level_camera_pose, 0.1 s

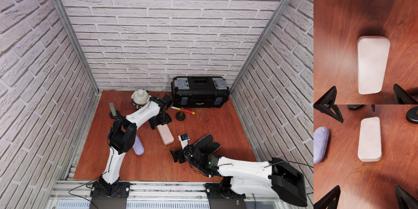R 138 811 314, -43 64 63, 89 20 40, 86. L 38 802 468, 9 99 7, 91 -11 41, 86. Camera 900, 1 78 62, 100 -2 0
R535703329457564563589520540086 L510701367509599507591489541086

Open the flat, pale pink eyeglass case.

R532703335462539584592509537086 L515704369499600499593501538086
